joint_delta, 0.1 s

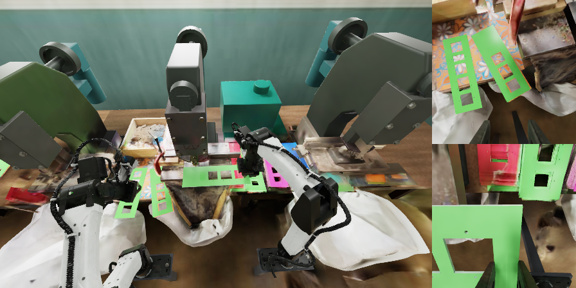R joints 24 99 95 -84 0 23, 290 -150 228, 3 1 -100, 1 -100 -1, 22. L joints 17 57 67 -71 17 27, 225 299 283, 53 -14 -84, -25 -97 0, 36. Camera -88 8 873, 66 -4 -75, -5 -100 0

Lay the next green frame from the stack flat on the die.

R499537526493503499478 L500500500500500500501
